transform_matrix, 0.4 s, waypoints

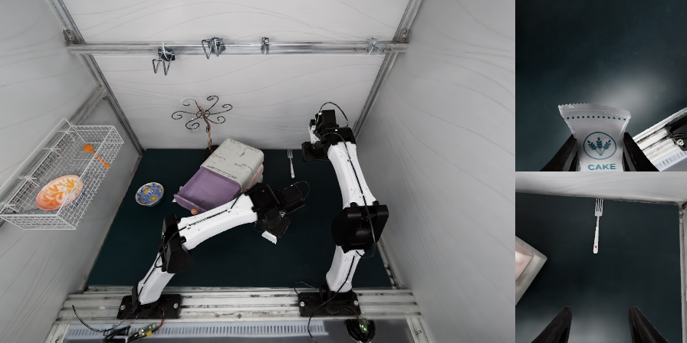R 462 -275 275, 53 4 -85, 7 -100 0, 57. L 211 -119 178, 18 -15 -97, -56 -83 2, 35. Camera -123 -55 892, 63 -1 -77, -1 -100 0
right matrix: 0.844 0.067 0.532 0.462 0.055 -0.998 0.037 -0.275 0.534 -0.002 -0.846 0.275; gripper: 0.057
left matrix: 0.806 -0.563 0.183 0.211 -0.543 -0.826 -0.151 -0.119 0.236 0.022 -0.972 0.178; gripper: 0.035

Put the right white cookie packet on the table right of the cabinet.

right matrix: 0.844 0.067 0.532 0.462 0.056 -0.998 0.037 -0.275 0.533 -0.002 -0.846 0.275; gripper: 0.056
left matrix: 0.801 -0.578 0.154 0.202 -0.566 -0.816 -0.118 -0.152 0.194 0.007 -0.981 0.092; gripper: 0.034
